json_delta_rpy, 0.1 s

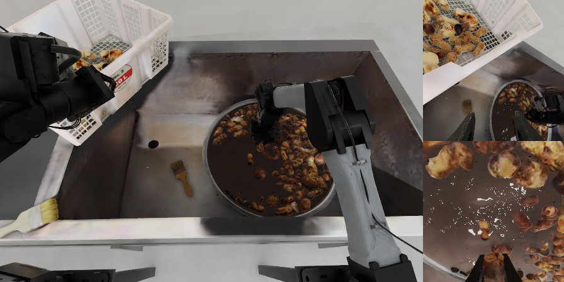R 441 -203 -190, -10 5 -99, -7 -100 -4, 19. L 391 220 173, 77 -14 -62, 22 -85 47, 44. Camera 56 -4 552, 47 -2 -88, -2 -100 1

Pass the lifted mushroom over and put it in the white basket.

{"right": {"position": {"x": -2.6, "y": 6.8, "z": 12.1}, "rotation": {"roll": 1.3, "pitch": 0.9, "yaw": -0.7}, "grip": 0.20}, "left": {"position": {"x": -7.0, "y": -11.0, "z": -4.7}, "rotation": {"roll": -1.4, "pitch": -1.1, "yaw": 0.1}, "grip": 0.47}}
